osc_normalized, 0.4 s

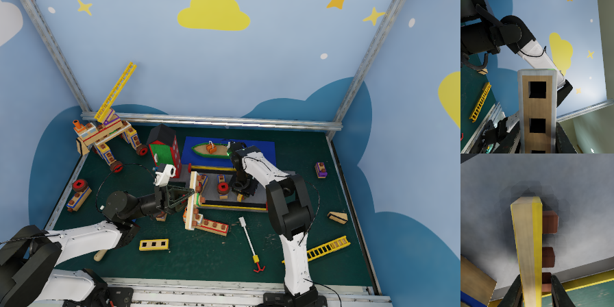R 370 -138 35, -2 0 -100, -37 -93 1, 26. L 233 22 277, 20 -95 24, -24 19 95, 31. Camera -115 -76 901, 62 -1 -78, 3 -100 3

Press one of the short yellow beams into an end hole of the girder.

[-0.002, -0.010, -0.005, -0.001, -0.010, -0.006, 0.06, -0.003, 0.002, 0.006, -0.004, -0.007, 0.000, 1.00]
